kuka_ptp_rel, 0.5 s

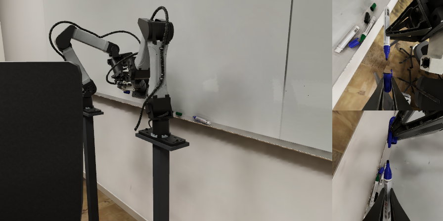R joints 73 90 38 18 26 -66, 189 57 101, 63 59 -50, 46 23 86, 13. L joints -16 63 41 -57 37 37, 154 161 112, -2 -63 -78, -83 -42 36, 17. Camera -624 -1083 330, 63 75 -22, 77 -64 0

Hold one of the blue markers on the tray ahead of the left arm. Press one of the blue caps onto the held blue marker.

R: PTP_REL {A1 1.01, A2 0.80, A3 0.31, A4 0.63, A5 0.16, A6 0.08}
R: GRIP(0.0)
L: PTP_REL {A1 -0.19, A2 1.11, A3 -0.49, A4 0.66, A5 0.33, A6 -4.37}
L: GRIP(0.0)
